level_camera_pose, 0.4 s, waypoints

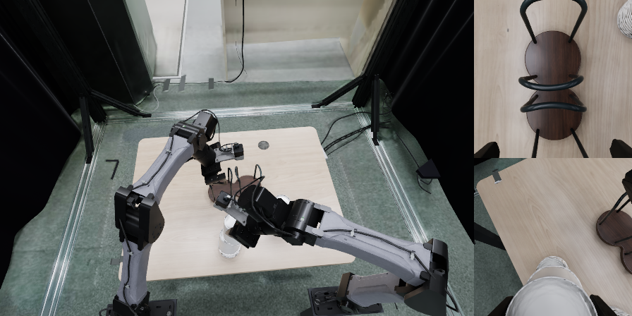R -20 711 268, -58 77 27, 43 1 90, 59. L -65 794 486, 41 91 6, 15 0 -99, 91. Camera 954, -1 83 56, 100 2 0
R495678317442577527543501590059 L484698372541591506515500401091

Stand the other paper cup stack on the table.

R489682320439574528543501590058 L484698372541591506515500401092
